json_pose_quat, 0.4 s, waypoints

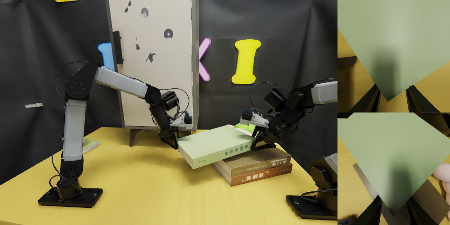R 178 -254 120, 24 57 -78, 96 -27 10, 47. L 206 46 107, -7 -45 -89, -99 13 1, 46. Camera -411 -2 414, 96 12 -26, 11 -99 -5
{"right": {"position": [0.178, -0.254, 0.120], "rotation": [0.158, -0.744, -0.583, -0.288], "gripper": 0.047}, "left": {"position": [0.206, 0.046, 0.107], "rotation": [0.178, 0.641, -0.731, 0.151], "gripper": 0.046}}

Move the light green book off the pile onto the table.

{"right": {"position": [0.149, -0.175, 0.134], "rotation": [0.246, -0.726, -0.571, -0.293], "gripper": 0.044}, "left": {"position": [0.180, 0.078, 0.138], "rotation": [0.232, 0.603, -0.741, 0.181], "gripper": 0.044}}
